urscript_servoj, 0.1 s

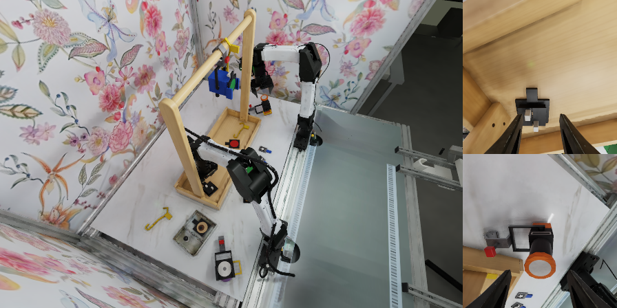R joints -12 104 89 -86 11 51, 278 -394 150, -22 -15 -97, -85 -45 26, 69. L joints -21 118 92 -62 0 0, 368 161 66, 3 0 -100, -36 -93 -1, 47. Camera 92 508 883, 22 -52 -83, -92 -38 -1
servoj([-0.2040, 1.8069, 1.5540, -1.5058, 0.1947, 0.8949]) # right
rq_move(65) # right
servoj([-0.3678, 2.0618, 1.6009, -1.0865, 0.0054, -0.0005]) # left
rq_move(126) # left

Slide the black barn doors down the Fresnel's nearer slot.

servoj([-0.3690, 2.0795, 1.6029, -1.1065, 0.0030, -0.0014]) # left
rq_move(125) # left
